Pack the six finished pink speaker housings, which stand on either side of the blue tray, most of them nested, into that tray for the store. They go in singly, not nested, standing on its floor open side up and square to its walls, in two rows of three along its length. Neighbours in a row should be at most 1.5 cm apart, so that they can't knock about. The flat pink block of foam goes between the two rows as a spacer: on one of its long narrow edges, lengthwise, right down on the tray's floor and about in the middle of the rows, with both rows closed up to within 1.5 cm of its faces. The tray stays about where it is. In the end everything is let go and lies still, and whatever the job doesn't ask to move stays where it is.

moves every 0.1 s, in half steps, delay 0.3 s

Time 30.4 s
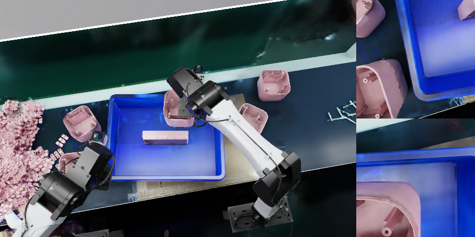C572 R509720333500595530600501496003 L441712284496593537598510485027

R467488509507498506498 L458494486505474505500
R468488507506498508498 L460496488505474505500
R469488509506498508498 L460496488505474505500
R467488511506498508498 L462494487507476506500
R469486511506498508498 L465494490506480508500
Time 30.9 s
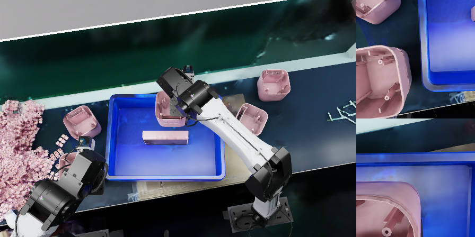C572 R503722334499595530600501500003 L437710280493593537600508499027

R475490509506500508498 L465496490504480507500
R480494506504500507498 L465496492504480507500
R485492505504500507498 L468496495504484507500
R487492503504500507498 L472494497506486508500
R487494501503500505498 L476496498506490508500
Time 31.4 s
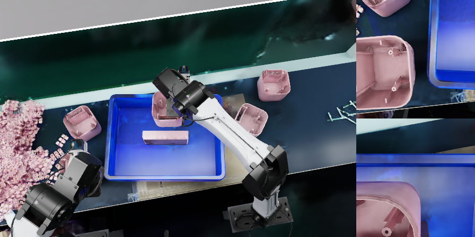C572 R501723335498595530600502501003 L434710278491593536600507507027

R489492502 L477496501506490508500
R487490501503500505498 L477496501506492508500
R487490501503500505498 L477496501506492508500
R489490502503500505498 L479498501506492508500
R491490502503502505498 L485498501503494505500
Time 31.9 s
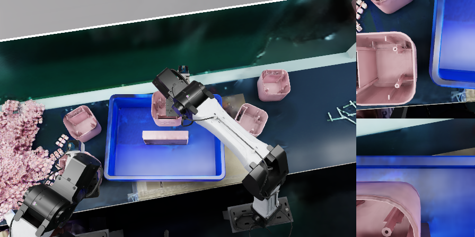C572 R500723335497595531600502501003 L433710278490593536599506510027

R493490503 L491500502
R495490503
R495492503
R498494501
hold
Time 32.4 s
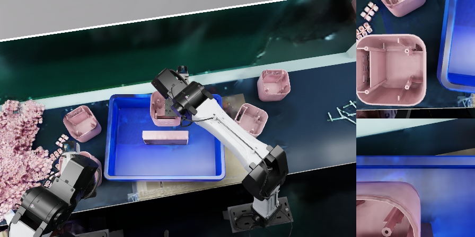C572 R499723335496595531600503501003 L430709278486591538599509514027

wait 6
R493502504503500503498 L515510514499506496500
R485506511507500506498 L527518527496510493500
R481522510506500508498 L524536547494508492500
R480540506506500508498 L519550560492506492500
R488566497501500502498 L509562556493504494500
R493574494 L507568549493504494500
